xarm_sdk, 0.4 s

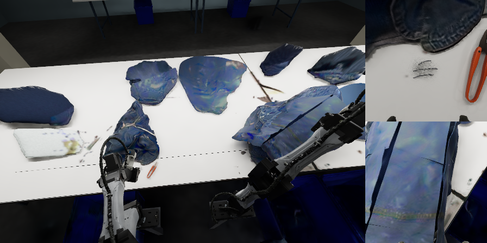R 187 -590 353, 44 -58 -69, -80 -60 0, 46. L 205 251 82, 47 -12 -88, -23 -97 1, 51. Camera -123 9 882, 62 -4 -78, -9 -100 -2
right.set_servo_cartesian([187.3, -589.7, 353.1, -180.0, -46.6, -53.1])
right.set_gripper_position(421)
left.set_servo_cartesian([205.5, 251.0, 82.4, 179.5, -28.8, -13.0])
left.set_gripper_position(466)

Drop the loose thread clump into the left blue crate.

right.set_servo_cartesian([188.6, -591.5, 352.9, -180.1, -46.8, -52.8])
right.set_gripper_position(428)
left.set_servo_cartesian([215.0, 250.3, 73.3, 179.8, -29.0, -12.9])
